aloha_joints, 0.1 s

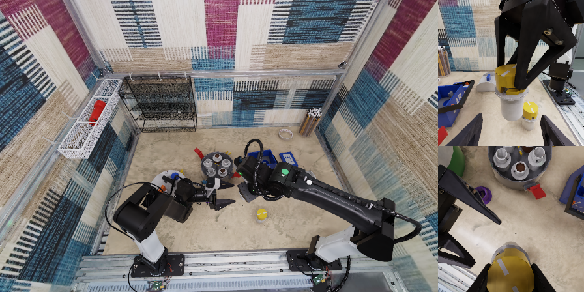R joints 57 83 81 -62 11 22, 217 -44 210, 38 24 -89, 53 -85 0, 42. L joints -30 98 23 80 60 -4, 218 10 169, 0 -100 5, -100 0 0, 65. Camera -113 60 882, 63 -1 -78, -3 -100 -1
[-0.530, 1.709, 0.395, 1.403, 1.045, -0.063, 0.71, 0.987, 1.444, 1.406, -1.088, 0.201, 0.380, 0.45]

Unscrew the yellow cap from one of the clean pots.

[-0.530, 1.709, 0.395, 1.403, 1.045, -0.062, 0.71, 1.015, 1.431, 1.434, -1.112, 0.252, 0.445, 0.29]
